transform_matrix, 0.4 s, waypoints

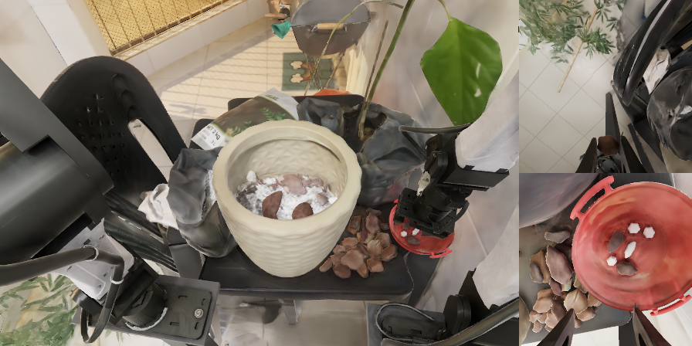R 264 -233 89, 14 5 -99, -26 -96 -9, 52. L 112 445 356, 15 22 -96, 83 -55 0, 19. Camera -112 -13 707, 61 16 -77, 16 -98 -8
right matrix: 0.956 -0.259 0.138 0.264 -0.268 -0.962 0.052 -0.233 0.119 -0.087 -0.989 0.089; gripper: 0.052
left matrix: 0.533 0.832 0.152 0.112 0.802 -0.554 0.221 0.445 0.268 0.004 -0.963 0.356; gripper: 0.019

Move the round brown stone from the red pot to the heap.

right matrix: 0.958 -0.256 0.127 0.272 -0.260 -0.965 0.022 -0.257 0.117 -0.055 -0.992 0.032
left matrix: 0.533 0.833 0.150 0.112 0.802 -0.554 0.222 0.445 0.268 0.002 -0.963 0.356; gripper: 0.000
